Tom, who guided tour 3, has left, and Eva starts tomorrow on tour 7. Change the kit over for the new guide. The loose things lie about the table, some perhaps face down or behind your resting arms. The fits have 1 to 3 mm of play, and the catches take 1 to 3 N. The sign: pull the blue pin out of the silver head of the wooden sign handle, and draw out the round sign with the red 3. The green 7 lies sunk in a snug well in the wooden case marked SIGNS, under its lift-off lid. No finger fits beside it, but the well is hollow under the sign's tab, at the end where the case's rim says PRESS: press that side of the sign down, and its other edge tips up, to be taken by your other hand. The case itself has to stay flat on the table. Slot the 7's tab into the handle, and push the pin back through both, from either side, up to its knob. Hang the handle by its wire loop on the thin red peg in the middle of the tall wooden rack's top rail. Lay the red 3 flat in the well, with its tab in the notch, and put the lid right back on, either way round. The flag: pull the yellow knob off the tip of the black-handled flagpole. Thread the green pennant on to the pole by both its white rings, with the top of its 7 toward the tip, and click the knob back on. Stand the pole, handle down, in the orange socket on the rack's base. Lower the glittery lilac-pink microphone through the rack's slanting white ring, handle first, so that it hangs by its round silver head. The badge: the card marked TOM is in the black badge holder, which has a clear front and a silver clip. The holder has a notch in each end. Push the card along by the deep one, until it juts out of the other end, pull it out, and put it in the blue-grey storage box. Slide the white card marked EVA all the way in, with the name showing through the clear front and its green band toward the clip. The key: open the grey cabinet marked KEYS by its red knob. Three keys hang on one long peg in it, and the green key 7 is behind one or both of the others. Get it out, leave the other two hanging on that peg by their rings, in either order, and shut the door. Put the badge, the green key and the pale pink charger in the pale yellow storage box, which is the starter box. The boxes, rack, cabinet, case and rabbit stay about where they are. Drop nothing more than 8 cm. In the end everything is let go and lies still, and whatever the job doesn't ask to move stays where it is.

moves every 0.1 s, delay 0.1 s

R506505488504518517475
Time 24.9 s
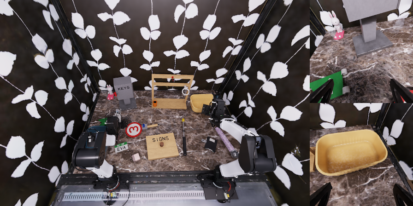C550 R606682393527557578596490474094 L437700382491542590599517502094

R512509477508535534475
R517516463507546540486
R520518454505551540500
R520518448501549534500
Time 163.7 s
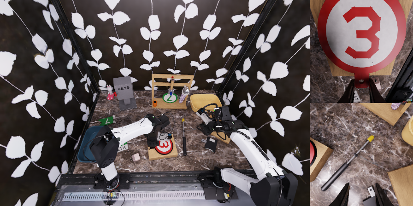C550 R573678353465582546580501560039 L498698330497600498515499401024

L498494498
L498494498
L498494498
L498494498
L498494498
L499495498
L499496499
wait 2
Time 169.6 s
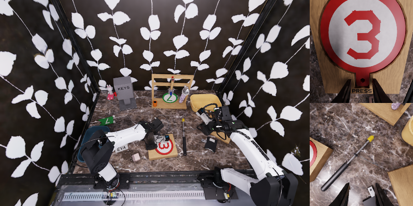C550 R573678353465582546580501560039 L500706330515599504516501401036

hold
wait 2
R521510506494506498510 L500487499
R542520513488511496510 L499476499499500500500
R560528518483515494506 L498466500500499500500
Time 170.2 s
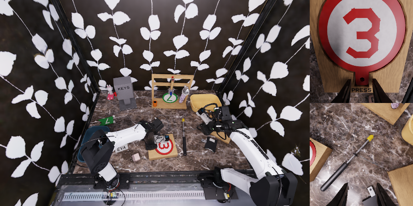C550 R578680355469584544584503555048 L499704330514599503516501401036

R563529517482515493500 L496461501500498499500
R562527514482514492500 L481462508504489493500
R563526513482514491500 L467464516507480488500
R566527511480515490500 L451467523509470484500
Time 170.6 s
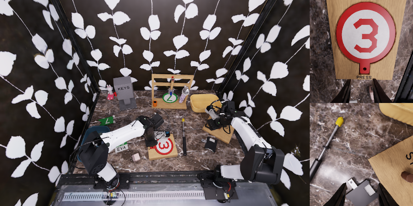C550 R598690363482593532593506537048 L496693334519598509524504403036

R568529509479516490500 L445472524509465482500
R567529508478516490500 L446476525508464479500
R566529508478516491500 L450476527509464477500
R543519502485511494500 L453473532512465475500
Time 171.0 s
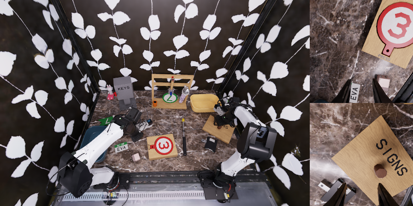C550 R619699371495599516598502520048 L474685341526592528562506422036

R521509496491506498500 L455471534514466475500
R504501489494503500500 L474480524511478482500
R500499491496501500500 L491489513507491490500
R501499493497501500500 L506495505505500494500
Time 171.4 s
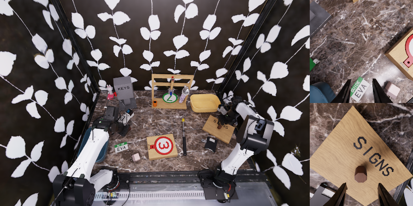C550 R625702371498599511599501515048 L460679349528584545584501446036

R501499493497501500500 L507498503503501496500
R501499493497501500500 L506498503503501496500
R501499493497501500500 L505497503504501497500
R501499494497501500500 L505498503504501497500
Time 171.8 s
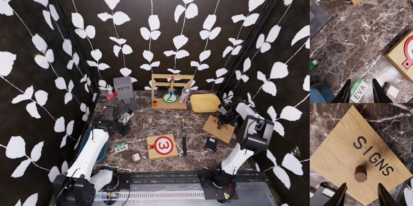C550 R625702371498599510599501515048 L461679349529584545584500445036

R500499496 L505498503504501497500
R500499498 L504497502503501498500
L503496502503501498500
L502496501
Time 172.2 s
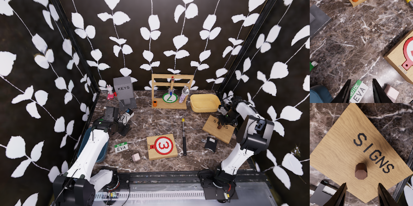C550 R625702370498600508599501515048 L462679349531583547583500445036

L502498500
L501500500
L500502499
L499502499
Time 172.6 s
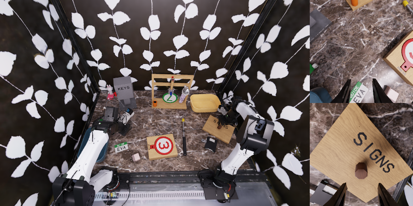C550 R625702370498600508599501515048 L462678350532581548583500444036

L499502499
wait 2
R499510501
R498520501
R499526501
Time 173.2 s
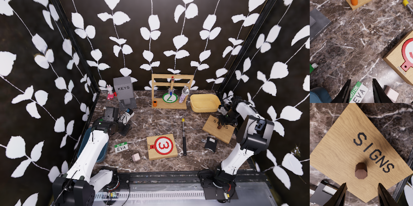C550 R625702371498600509599500514048 L462678349532582548583500444036

R499531499
R499531500
R499529500
R499521499
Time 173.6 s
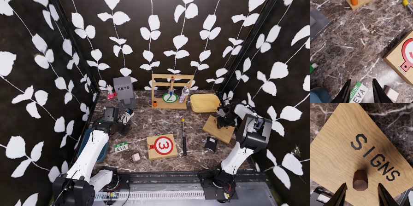C550 R625710371498600508599501514048 L462678349532582548583500444036

R498515497
R498509497
R498508497
R497507496
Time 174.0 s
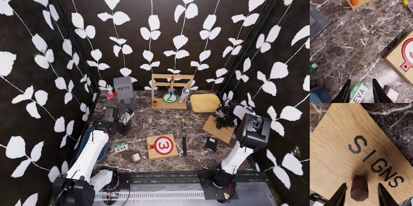C550 R625711371498600509599500514048 L462678349532582548583500444036

R497507496
R497507495
R498506496
R498504498
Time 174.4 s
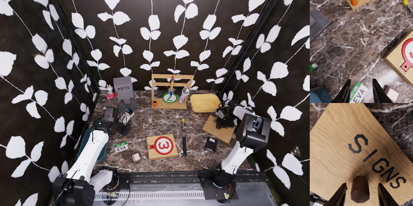C550 R625713370498600508599501514048 L462678349532582548583500444036

R499502500
hold
hold
hold
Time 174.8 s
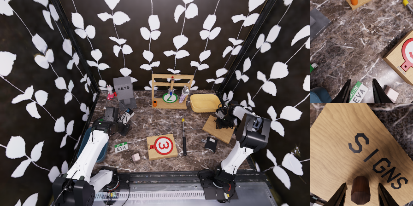C550 R625713370498600508599501514048 L462678349532582548583500444036

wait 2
R499501499500500501463
R499501499500500501463
R500500500500500500479
R500500500500500500487
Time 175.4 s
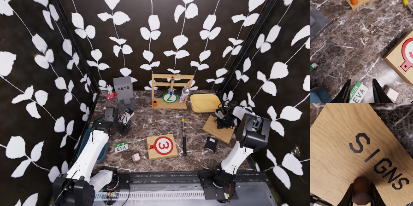C550 R625713370498600508599501514025 L462678349532582548583500444036

R500500500500500500487
R500500500500500500487
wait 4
R497480493497500502490
R495461486494500503490
R488445484494499503490
R482434486497497501490
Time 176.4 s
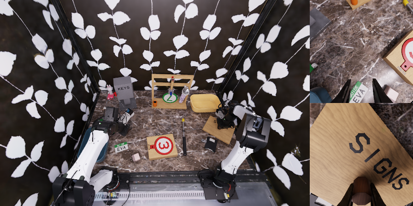C550 R624709368496600502599504514025 L462678349532582548583500444036

R460438482499492500490
R441445478500488500490
R428456474499486499490
R426464470498487499490
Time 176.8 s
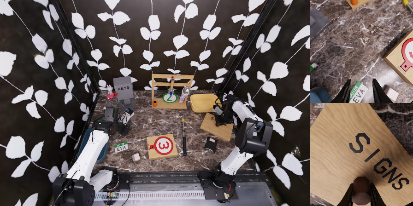C550 R607693364496600503596503528025 L462678349532582548583500444036

R427471470498490499490
R429474472499493498490
R429477475501495498490
R429479476502496498490
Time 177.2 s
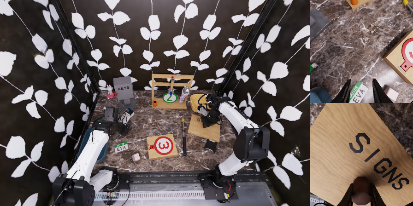C550 R580687356496600499590504544025 L462678349532582548583500444036

R428481477503494499490
R428481479504492499490
R427482482504490500490
R426487483503489499490
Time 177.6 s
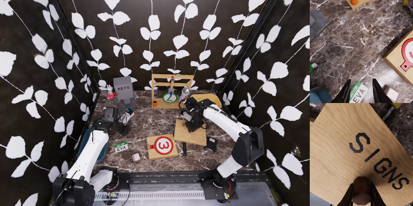C550 R554684346496600499582504558025 L462678349532582548583500444036

R426495483502487498490
R426499482502486498490
R428501483502485499490
R429502484503485499490
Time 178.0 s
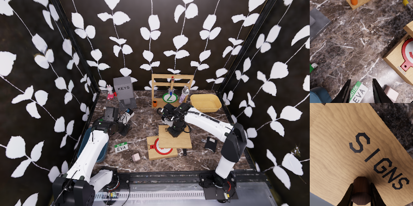C550 R528687338498600498568503573025 L462678349532582548583500444036

R446507489503488499490
R462511493503492499490
R483516500503497500490
R492518507504500501490
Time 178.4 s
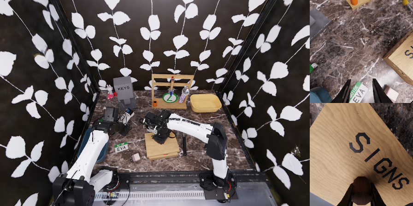C550 R513693332501600496558502581025 L462678349532582548583500444036

R496510508504501502490
R498504507503501501490
R498498507503501501490
R499496507503501501490
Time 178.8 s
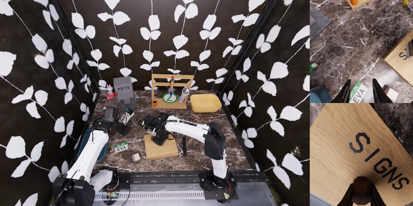C550 R512696332500600497558502581025 L462678349532582548583500444036

R500496506503501501490
R500496506
R500497504
R501497503
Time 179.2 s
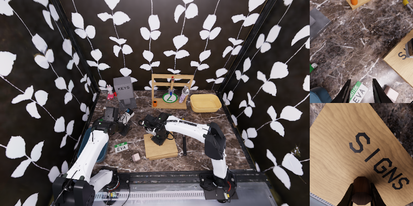C550 R512696333500600499558501581025 L462678349532582548583500444036

R500497503
R500497502
R500497501
R500497501
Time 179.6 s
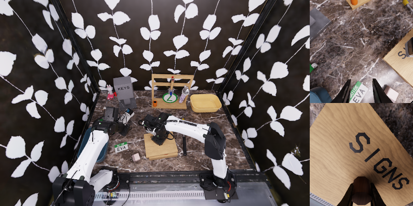C550 R512696334500600500559500581025 L462678349532582548583500444036

R500497501
R500497501
R500497500
R499497500
R499497500
R499497500
R499497500
R499497500
R499497500
R499498500
R499498500
R499498500
R499498500
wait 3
R502501499
R503503499500501499490
R504506498
R506511497
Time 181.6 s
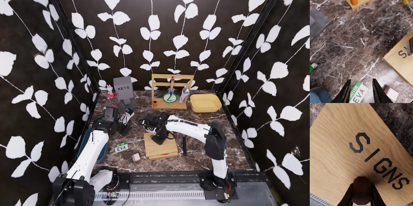C550 R512695334499600500559500581025 L462678349532582548583500444036

R506514497
R506515497
R506513497
R507512496
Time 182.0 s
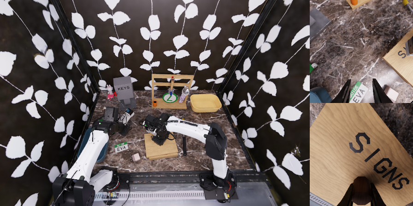C550 R512698333499600500559500581025 L462678349532582548583500444036

R508511496500501499490
R508510496500501500490
R506511498502501503490
R503513499503501504490
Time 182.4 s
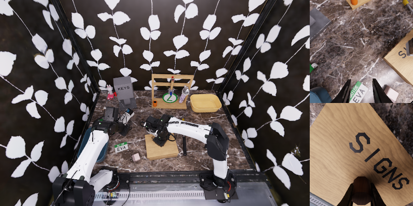C550 R514699332498600501559501581025 L462678349532582548583500444036

R501514500503501505490
R499515502503501504490
R499515502502501503490
R500515501
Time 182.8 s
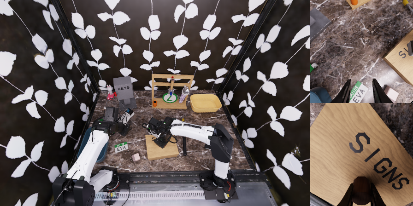C550 R514702332493600504559501580025 L462678349532582548583500444036

R502512500
R504512499
R504512499
R503512498
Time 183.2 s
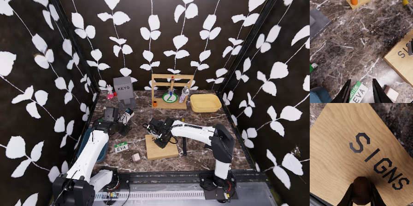C550 R514702332491599505560501580025 L462678349532582548583500444036

R504512498
R504512499
R503512498
R503512498498500497490
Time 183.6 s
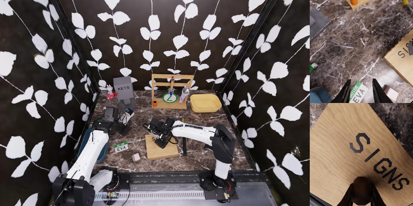C550 R514702332490599506560501580025 L462678349532582548583500444036

R504511498498500497490
R504511498498500497490
R504511498498500497523
R504511498498500497523
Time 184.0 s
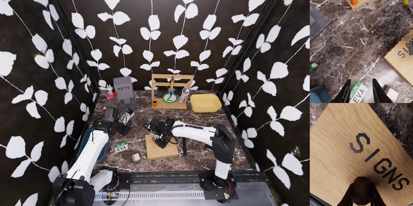C550 R514702333490599506560501580029 L462678349532582548583500444036

R503510498498500497518
R501509496498500498500
R501509496498500498500
R501509496498500498500
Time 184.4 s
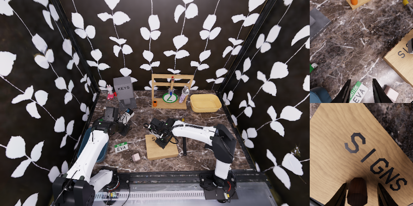C550 R515702333491599506561501579047 L462678349532582548583500444036

R501509496498500498500
R501509496498500498500
R501509496498500498500
R501509496498500498500
R501509496498500498500
R501509496498500498500
R501509496498500498500
R501509497498500498500
R501509496498500498500
R500502499499500499500
R499496501500501500500
R499496501
R498496500
R498496500
R498496500
R498496500499500500466
R498496499499500500465
R498497500499500500480
R499497501500500500488
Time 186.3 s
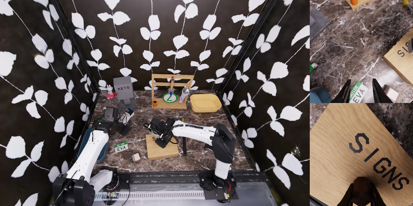C550 R515702333491599506561501579025 L462678349532582548583500444036

R498497501500499501488
R499497500500500501488
R499498500
R499498501
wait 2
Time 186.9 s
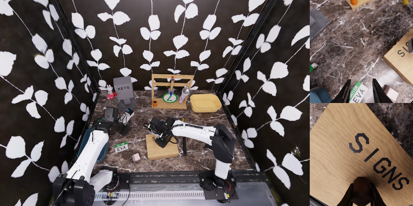C550 R515702333491599506561501579025 L462678349532582548583500444036

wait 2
R500499500499499498490
R500499500498499496490
R500499500498499496490
R503503498497500495490
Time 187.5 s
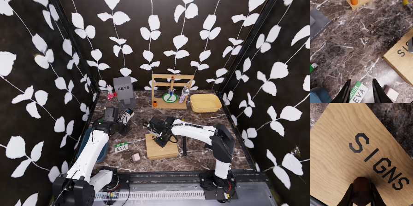C550 R513700334491599505561501579025 L462678349532582548583500444036

R507505496497500496490
R507504495498500497490
R507504496
R508504496
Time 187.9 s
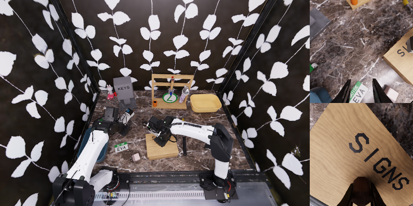C550 R514700334493600504561501579025 L462678349532582548583500444036

R508504495
R508504495
R507503496
R506503496
R506504496500499500490
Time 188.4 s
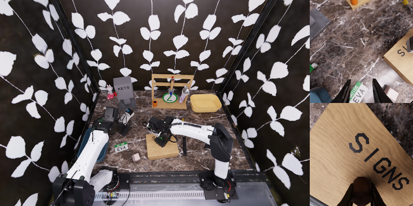C550 R515701334494600504561501579025 L462678349532582548583500444036

R506506496
R504505497501499502490
R503505498502499502490
R503507498502499502490
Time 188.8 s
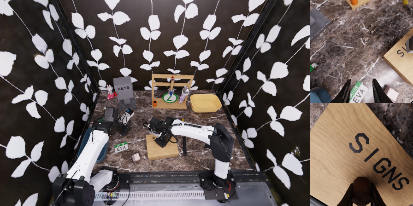C550 R515702333491600504562502579025 L462678349532582548583500444036

R503509498502499501490
R503508498
R504508498
R504508498
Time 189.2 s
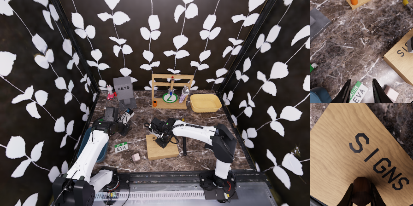C550 R515703333489599504562503579025 L462678349532582548583500444036

R504508498
R504507498
R504508498
R504507499
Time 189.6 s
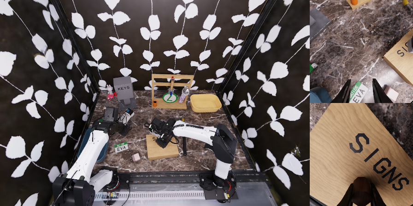C550 R515703333488599505561503579025 L462678349532582548583500444036

R504507499
R505507499
R505507499
R504507499
R504507499
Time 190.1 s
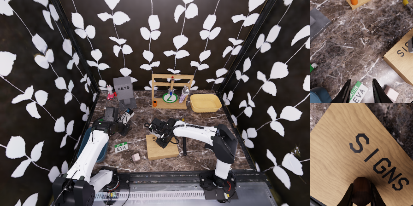C550 R515703333488599505561503579025 L462678349532582548583500444036

R504507499
R503501500
R501496501
R501493501
R500491501500500497490
R500491501500500497490
R501493499500500496490
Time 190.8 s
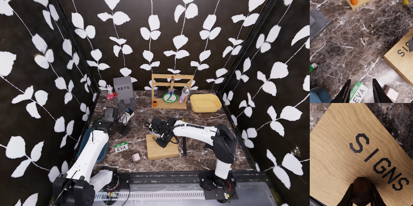C550 R515701334489599505561503579025 L462678349532582548583500444036

R502496498500500496490
R502497498500500496490
R501498498499500497490
R501498498
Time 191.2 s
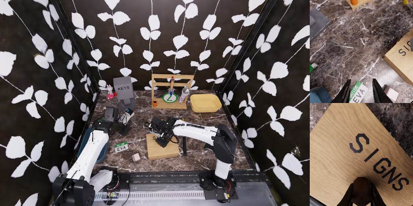C550 R516701334490599506561501579025 L462678349532582548583500444036

R500499498
R499499498
R499499498
hold
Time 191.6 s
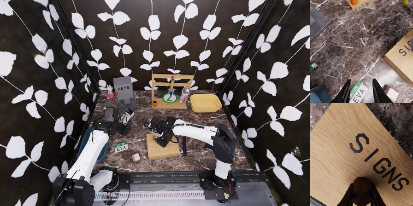C550 R516700334492600505561501579025 L462678349532582548583500444036

hold
hold
hold
R499500498
